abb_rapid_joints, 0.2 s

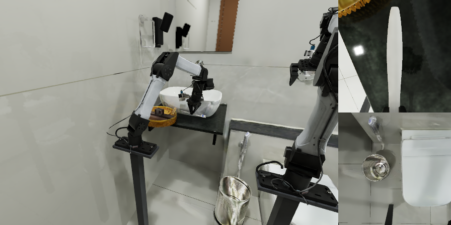R joints -12 78 98 -83 -7 -11, 282 -350 307, 47 2 -88, 2 -100 -2, 95. L joints -31 122 101 -73 -10 -105, 354 129 78, 4 17 -98, 96 -28 -1, 10. Camera -502 -73 429, 86 36 -38, 39 -92 0
T_ROB_R: MoveAbsJ [-12.3,77.6,97.7,-82.8,-6.8,-11.5], vmax, fine, tool0;
T_ROB_R: g_MoveTo 94.6;
T_ROB_L: MoveAbsJ [-31.2,121.6,101.1,-72.6,-9.7,-105.3], vmax, fine, tool0;
T_ROB_L: g_MoveTo 9.9;

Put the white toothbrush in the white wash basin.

T_ROB_L: MoveAbsJ [-32.0,122.7,97.4,-68.0,-9.0,-107.3], vmax, fine, tool0;
T_ROB_L: g_MoveTo 7.3;
